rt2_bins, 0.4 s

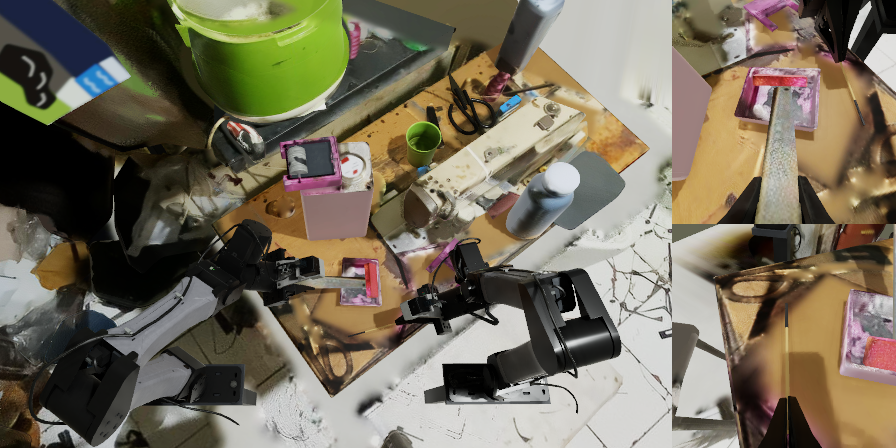R 125 -123 13, -22 84 -49, 97 25 0, 2. L 193 73 81, 9 -74 -67, -100 -8 -3, 27. Camera -68 18 1051, 37 0 -93, 0 -100 0

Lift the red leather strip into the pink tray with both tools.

0 128 128 128 128 128 128 255 126 140 147 134 128 126 254
